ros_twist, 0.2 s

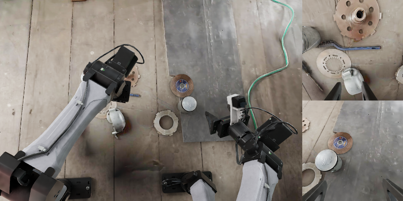R 261 -324 126, 71 21 -68, 26 -97 -3, 89. L 327 41 107, 9 -5 -99, -14 -99 4, 34. Camera 175 9 768, 19 -13 -97, -2 -99 13

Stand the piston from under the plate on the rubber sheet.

right_twist: {linear: {x: 0.013, y: 0.086, z: 0.013}, angular: {x: -0.08, y: 0.51, z: -0.20}}
right_gripper: {position: 0.090}
left_twist: {linear: {x: -0.004, y: 0.289, z: 0.066}, angular: {x: -0.03, y: -0.16, z: 0.64}}
left_gripper: {position: 0.035}
